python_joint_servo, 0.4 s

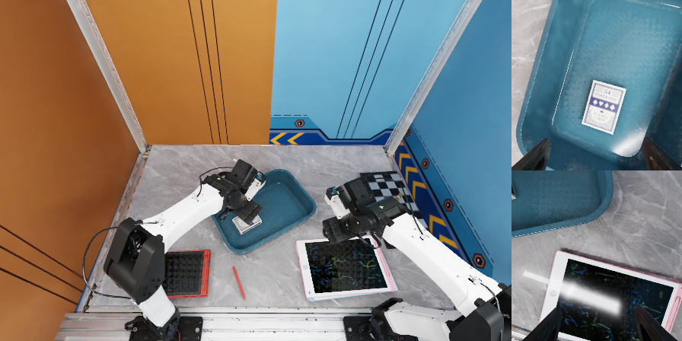R joints 25 70 60 -58 1 5, 245 -194 150, 33 13 -94, 34 -94 -1, 71. L joints -34 95 76 -45 -4 10, 338 90 135, 38 -18 -91, -66 -74 -13, 87. Camera -126 54 875, 64 0 -77, 0 -100 0
right.servo_j([0.436, 1.221, 1.039, -1.008, 0.019, 0.089])
right.gripper.move(0.071)
left.servo_j([-0.592, 1.664, 1.326, -0.791, -0.065, 0.167])
left.gripper.move(0.087)

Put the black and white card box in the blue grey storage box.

finish()
